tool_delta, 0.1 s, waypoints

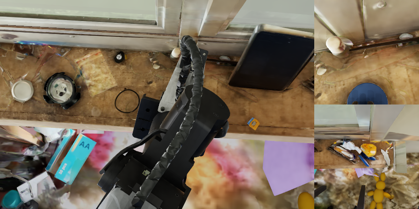R 382 407 8, 3 88 46, 100 1 -7, 93. L 42 701 92, 16 80 57, 96 0 -28, 11. Camera 726, 1 99 11, 100 -1 0

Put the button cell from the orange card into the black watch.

R500500500 L513505486500500500499
